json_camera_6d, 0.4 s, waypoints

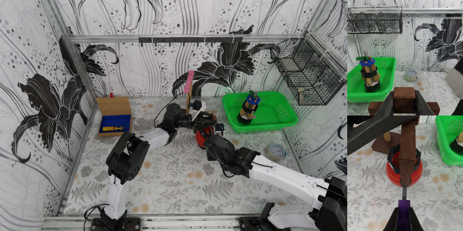R 181 135 840, -3 -15 99, 100 -3 3, 16. L 171 17 840, 100 -5 -1, 3 78 -63, 25. Camera 919, 0 -63 -78
{"right": {"position": [0.181, 0.135, 0.840], "rotation": [-0.023, -0.989, -0.149, 0.999, -0.027, 0.028], "gripper": 0.016}, "left": {"position": [0.171, 0.017, 0.840], "rotation": [-0.035, -0.629, -0.777, 0.035, 0.776, -0.630], "gripper": 0.025}}

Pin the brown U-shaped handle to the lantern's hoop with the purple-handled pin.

{"right": {"position": [0.184, 0.223, 0.777], "rotation": [-0.008, -0.989, -0.146, 1.000, -0.012, 0.029], "gripper": 0.000}, "left": {"position": [0.171, 0.017, 0.839], "rotation": [-0.038, -0.629, -0.777, 0.040, 0.776, -0.630], "gripper": 0.000}}
